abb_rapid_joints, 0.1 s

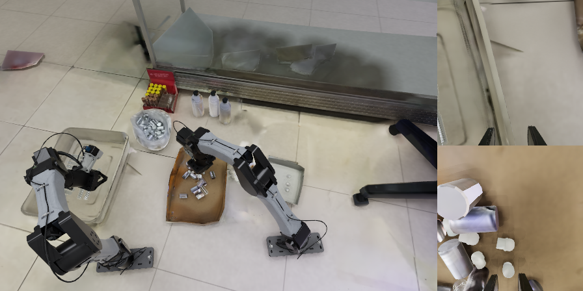R joints 44 135 114 -68 0 7, 329 12 34, 0 1 -100, 60 -80 -1, 19. L joints 32 79 65 -65 28 52, 266 380 165, 38 -32 -87, -42 -89 14, 29. Camera -143 -40 989, 52 -2 -85, -8 -100 -2
T_ROB_R: MoveAbsJ [44.3,135.2,113.5,-67.6,-0.5,7.2], vmax, fine, tool0;
T_ROB_R: g_MoveTo 18.9;
T_ROB_L: MoveAbsJ [31.6,79.5,64.8,-65.1,28.4,52.3], vmax, fine, tool0;
T_ROB_L: g_MoveTo 28.9;

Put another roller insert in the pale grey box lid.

T_ROB_R: MoveAbsJ [44.4,135.7,111.9,-66.5,-0.1,7.3], vmax, fine, tool0;
T_ROB_R: g_MoveTo 19.7;
